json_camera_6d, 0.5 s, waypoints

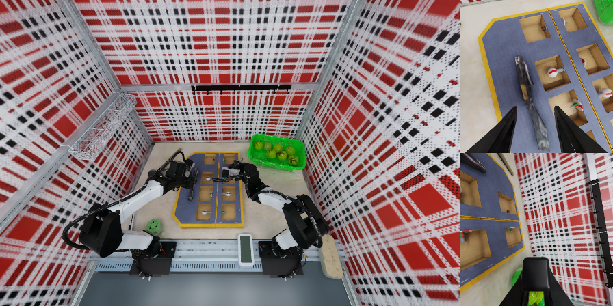R 30 59 865, -43 -50 75, 17 -86 -48, 15. L -222 152 883, 26 10 96, 94 22 -27, 56. Camera 892, -1 -65 -76
{"right": {"position": [0.030, 0.059, 0.865], "rotation": [-0.889, 0.080, -0.451, 0.168, -0.860, -0.483], "gripper": 0.015}, "left": {"position": [-0.222, 0.152, 0.883], "rotation": [0.236, -0.971, 0.038, 0.937, 0.217, -0.274], "gripper": 0.056}}

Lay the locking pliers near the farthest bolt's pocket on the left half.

{"right": {"position": [0.037, 0.071, 0.875], "rotation": [-0.946, 0.142, -0.293, 0.101, -0.729, -0.677], "gripper": 0.000}, "left": {"position": [-0.233, 0.171, 0.894], "rotation": [0.004, -0.996, 0.091, 1.000, 0.002, -0.026], "gripper": 0.056}}
